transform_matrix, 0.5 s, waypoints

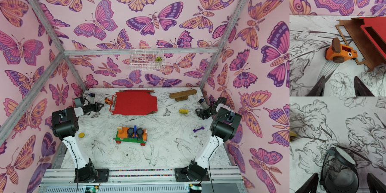R 432 -493 28, 47 21 -86, 53 -84 8, 79. L 509 348 56, 68 -53 -51, -44 -85 29, 48. Camera -107 -27 906, 63 0 -77, -1 -100 -1
right matrix: 0.705 0.533 0.467 0.432 0.496 -0.842 0.212 -0.493 0.507 0.082 -0.858 0.028; gripper: 0.079
left matrix: 0.586 -0.440 0.680 0.509 -0.027 -0.850 -0.526 0.348 0.810 0.290 -0.510 0.056; gripper: 0.048

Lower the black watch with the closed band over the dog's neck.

right matrix: 0.705 0.533 0.467 0.432 0.497 -0.842 0.211 -0.493 0.506 0.083 -0.859 0.028; gripper: 0.015
left matrix: 0.586 -0.441 0.680 0.509 -0.029 -0.850 -0.526 0.348 0.810 0.288 -0.511 0.056; gripper: 0.049
